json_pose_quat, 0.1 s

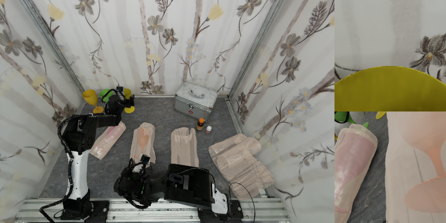R 207 118 67, 90 30 -32, 1 -74 -67, 4. L 632 208 127, 97 -13 -19, -14 -99 0, 92. Camera -55 -62 797, 63 -1 -78, -1 -100 0
{"right": {"position": [0.207, 0.118, 0.067], "rotation": [0.309, -0.791, 0.189, -0.494], "gripper": 0.004}, "left": {"position": [0.632, 0.208, 0.127], "rotation": [0.043, 0.769, -0.053, 0.635], "gripper": 0.092}}

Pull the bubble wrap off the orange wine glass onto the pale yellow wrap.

{"right": {"position": [0.199, 0.101, 0.114], "rotation": [0.279, -0.807, 0.168, -0.493], "gripper": 0.000}, "left": {"position": [0.630, 0.208, 0.124], "rotation": [0.046, 0.768, -0.058, 0.636], "gripper": 0.093}}
